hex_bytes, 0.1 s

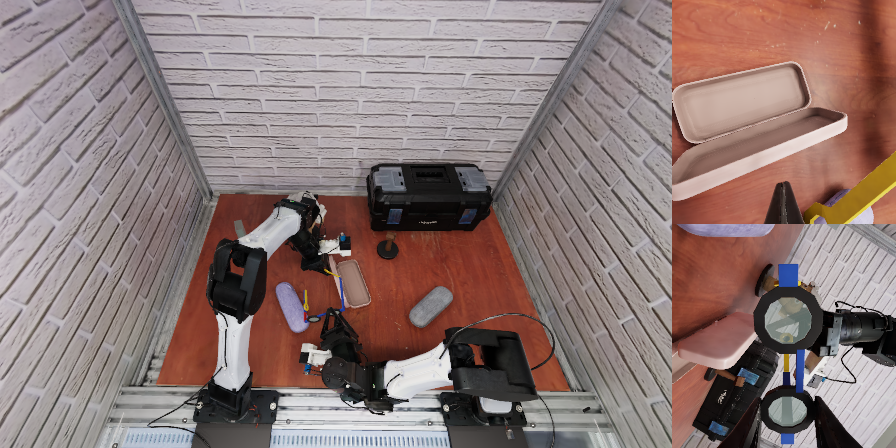R 9 757 303, -22 13 97, -50 -87 1, 37. L -14 793 452, 48 84 -23, -2 -25 -97, 0. Camera 900, 1 78 62, 100 -2 0

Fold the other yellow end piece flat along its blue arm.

800800800800800800BF87F288580E800800800FFF
